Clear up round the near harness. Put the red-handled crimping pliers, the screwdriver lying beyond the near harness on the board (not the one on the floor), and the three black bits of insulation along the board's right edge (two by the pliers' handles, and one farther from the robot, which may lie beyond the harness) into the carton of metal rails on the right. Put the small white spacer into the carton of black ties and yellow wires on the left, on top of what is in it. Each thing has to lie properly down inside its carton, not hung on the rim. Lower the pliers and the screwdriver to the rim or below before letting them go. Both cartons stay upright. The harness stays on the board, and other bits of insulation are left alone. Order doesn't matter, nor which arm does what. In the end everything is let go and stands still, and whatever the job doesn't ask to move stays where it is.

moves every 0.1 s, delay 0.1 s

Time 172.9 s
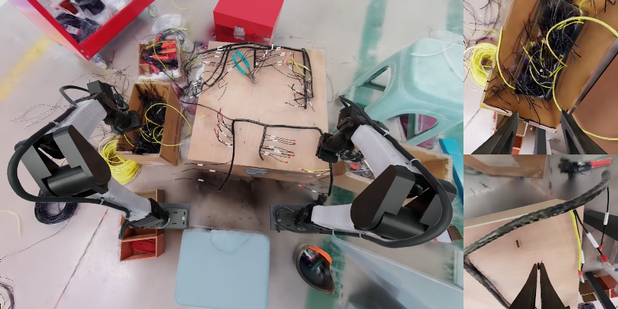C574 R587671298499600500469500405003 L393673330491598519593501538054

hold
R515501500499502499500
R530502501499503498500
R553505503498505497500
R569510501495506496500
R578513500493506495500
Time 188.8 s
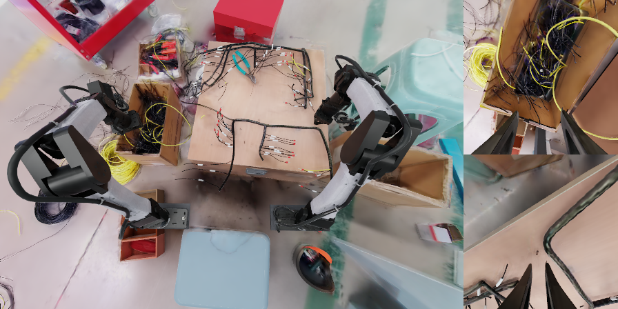C574 R591672335499600498441498419016 L393673330491598519593501538054

R502505501
R504510502
R503515500
R502518496
R502517494
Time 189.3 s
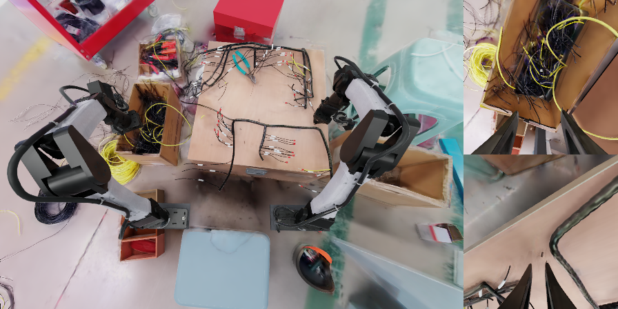C574 R592675337500600501441500419016 L393673330491598519593501538054

R502514493
R502509494
R502505494
R502503495
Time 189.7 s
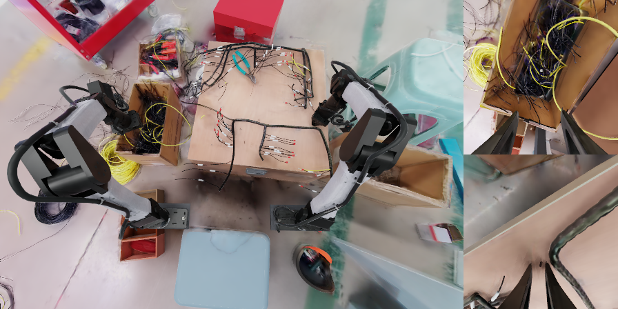C574 R592678337499600500441500419016 L393673330491598519593501538054

R502503495
R502503495
R502503495
R502503495
R502503495
R501502498499500500495
R500501500499500500495
R500501500499500500495
R501500500499500500495
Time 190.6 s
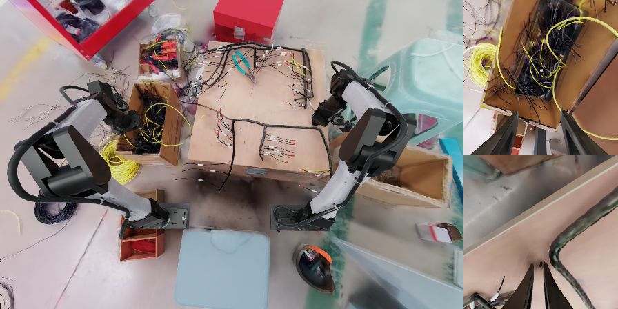C574 R592678337499600500441500419010 L393673330491598519593501538054

R501494501499500500495
R501488501
R501481502
R502474505
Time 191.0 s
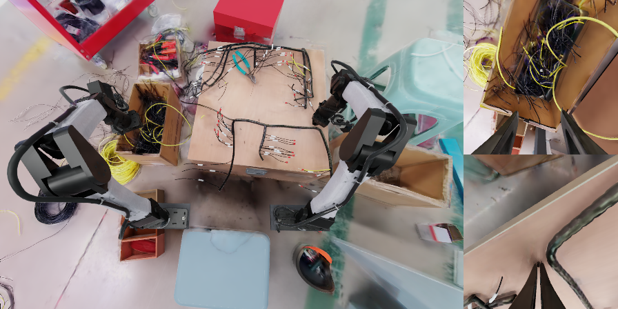C574 R592677336499600497441497419003 L393673330491598519593501538054

R502478506
R502483507503500499500
R502487505503500499500
R502488505503500499500
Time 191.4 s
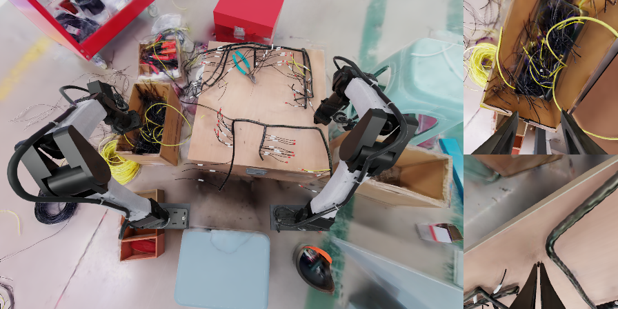C574 R592674336499600497441497419003 L393673330491598519593501538054

R501489505503500499500
R501489504503500499500
R501489504
R501490503
R501491503
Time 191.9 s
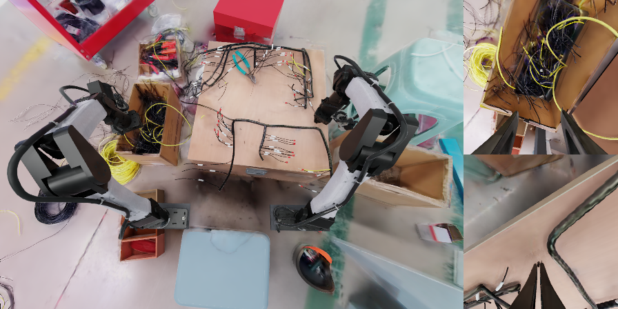C574 R592673337499600498441498419003 L393673330491598519593501538054

R501493501
R500494501
R500495501
R500498500
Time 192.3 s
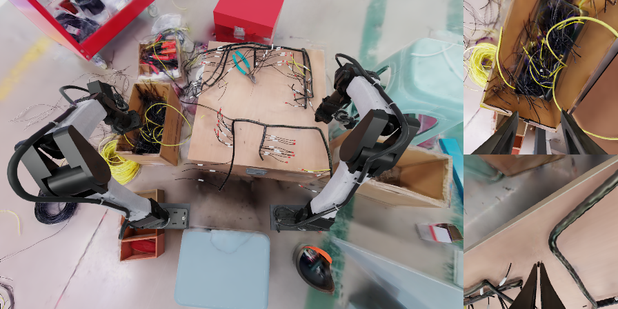C574 R592671337499600500441499419003 L393673330491598519593501538054

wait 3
R514501492499500499500
R528502485
R550504472497500497500
R569508459495501496500
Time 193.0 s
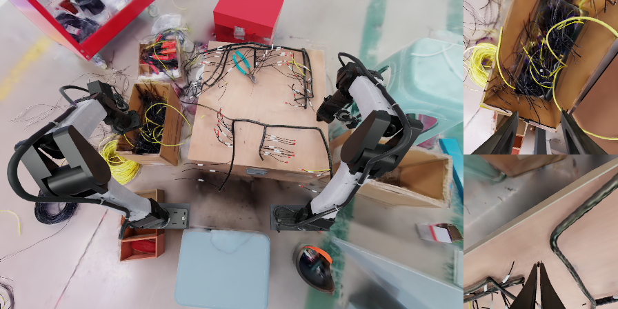C574 R597670335499600500440500420002 L393673330491598519593501538054

R579512453494500495500
R579513452494498494500
R577513452493497494500
R576512451493496495500
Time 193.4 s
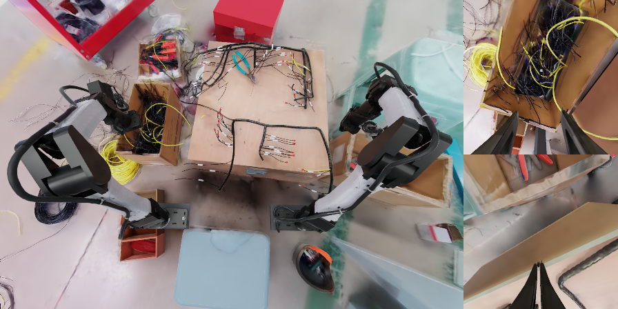C574 R622671322504600498436501423002 L393673330491598519593501538054

R576519452492496495500
R576525455493496495500
R565545463492496495500
R551562467490496497500
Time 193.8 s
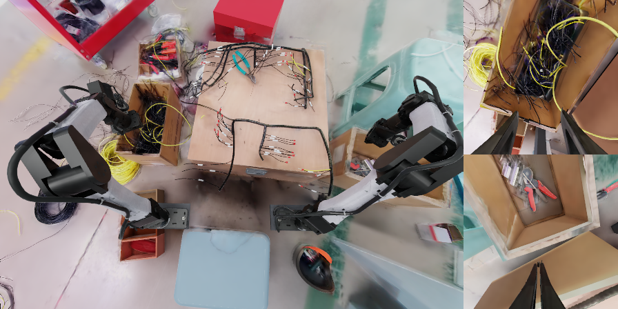C574 R646674310512599497435505424002 L393673330491598519593501538054

R531576473489497499500
R517583477489497500500
R506575477490498501500
R499567474489499503500
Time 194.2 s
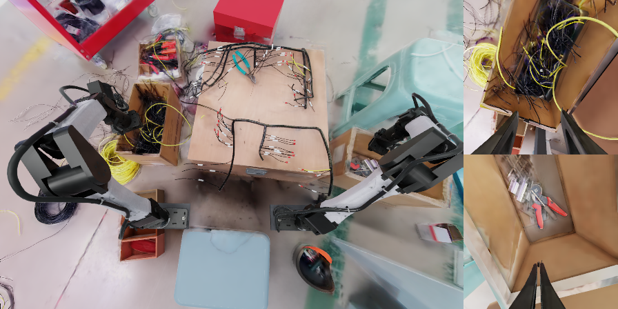C574 R656690309518598495437507423002 L393673330491598519593501538054

R497548475491500504500
R498533477492500503500
R497526478493501503500
R497525479493501503500
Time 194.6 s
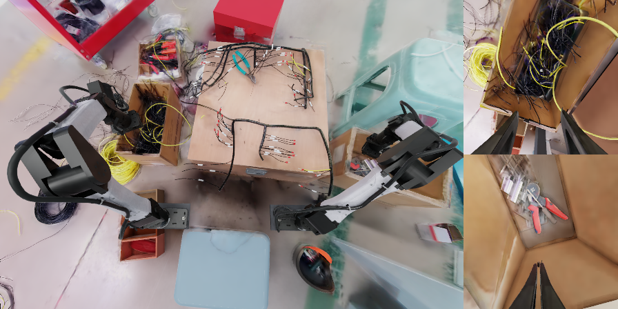C574 R656698308518598492438505422002 L393673330491598519593501538054

R496525479493501504500
R496525479493501504500
R496522482494500504500
R497514489496500502500
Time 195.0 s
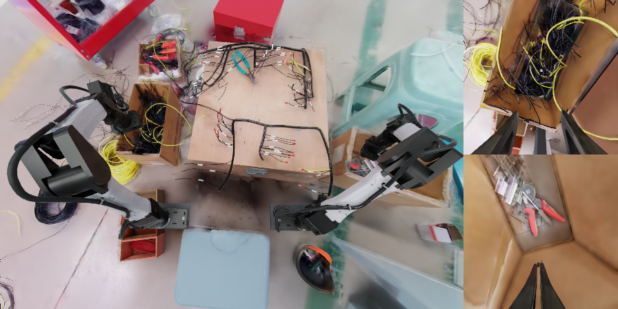C574 R656703303515598487437500423002 L393673330491598519593501538054

R499504497
hold
hold
hold
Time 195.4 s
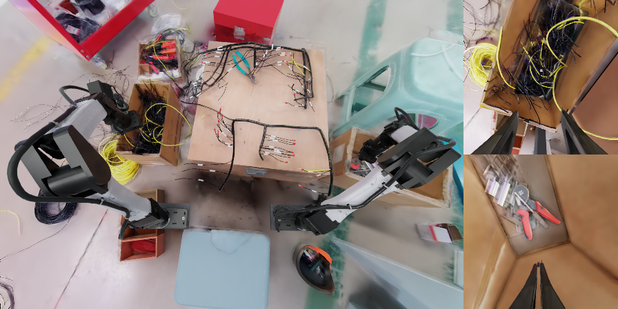C574 R655704302515598486437498422002 L393673330491598519593501538054

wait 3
R500499501501500500518
R500498501501500500518
R497486499501500500517
R495473497500499500507
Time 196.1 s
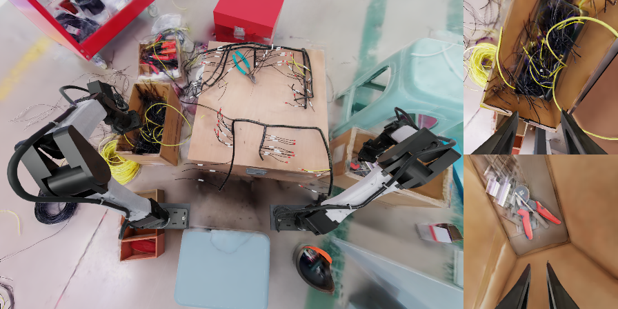C574 R655704302515598486437498422021 L393673330491598519593501538054

R493448496501500500516
R495423498503500497513
R498411500505500495517
R497412499505500495512
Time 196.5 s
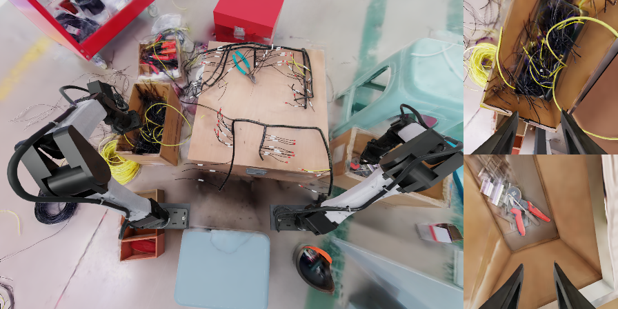C574 R651689298511598483437494422045 L393673330491598519593501538054

R498432500505500496511
R503446504505500495505
R505463506505500495500
R506473507505500495500
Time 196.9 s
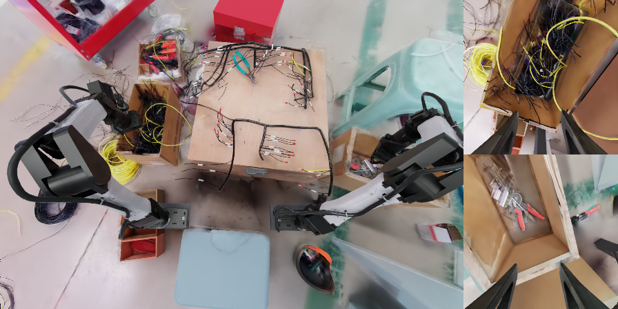C574 R649675296511598483437494422055 L393673330491598519593501538054

R506478507505501496500
R506479507504501496500
R506479507505501496500
R506479507505500496500
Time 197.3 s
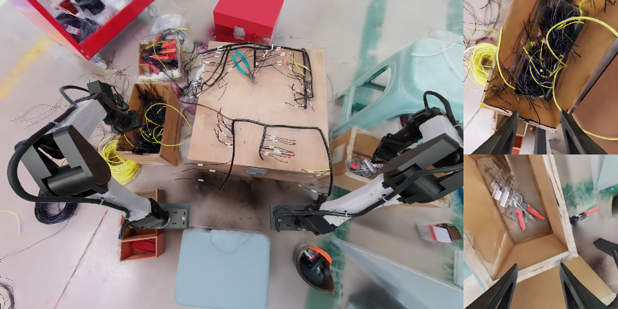C574 R649674296512598483437494422055 L393673330491598519593501538054

R505482506504500496500
R503488505503500497500
R501495502
hold
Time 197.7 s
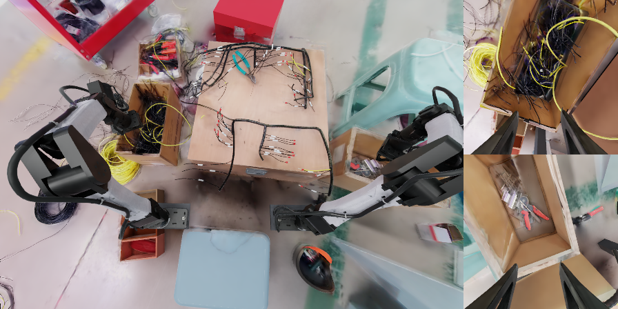C574 R651669298516598487437499422055 L393673330491598519593501538054

hold
hold
hold
hold
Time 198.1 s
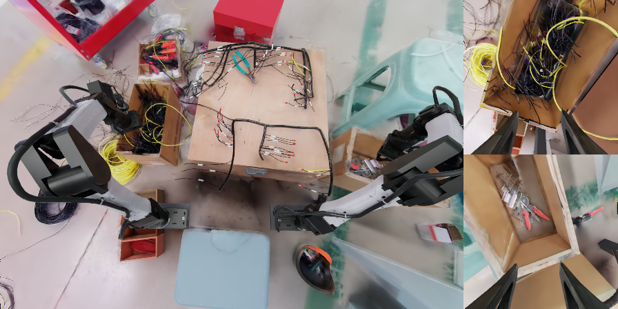C574 R651669298516598487437500422055 L393673330491598519593501538054

hold
hold
hold
hold
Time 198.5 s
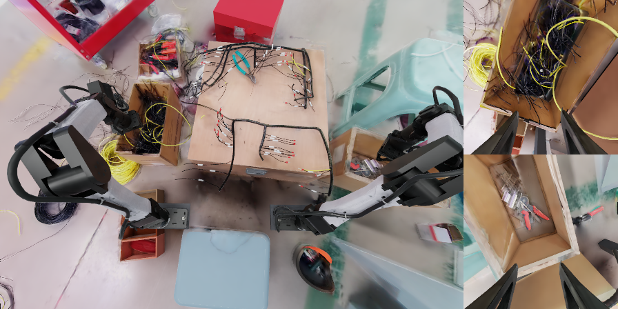C574 R651669298516598487437500422055 L393673330491598519593501538054

hold
hold
hold
hold
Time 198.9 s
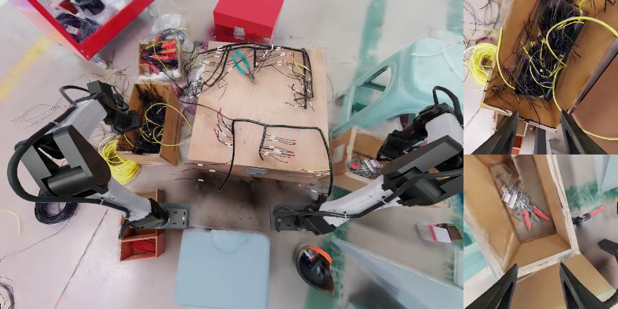C574 R651669298516598487437500422055 L393673330491598519593501538054

done
